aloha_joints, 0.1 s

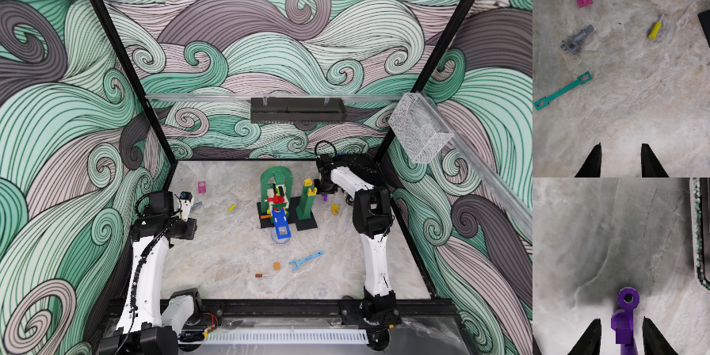R joints 12 134 109 -51 11 14, 505 -226 31, 29 -14 -95, -6 -99 12, 37. L joints 11 58 58 -64 9 17, 234 324 189, 47 -7 -88, -14 -99 0, 34. Camera -126 57 887, 64 0 -76, 0 -100 0
[0.189, 1.019, 1.019, -1.109, 0.159, 0.300, 0.37, 0.218, 2.336, 1.897, -0.884, 0.191, 0.238, 0.40]

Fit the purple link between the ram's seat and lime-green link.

[0.189, 1.019, 1.019, -1.109, 0.159, 0.300, 0.37, 0.219, 2.328, 1.898, -0.882, 0.192, 0.236, 0.41]
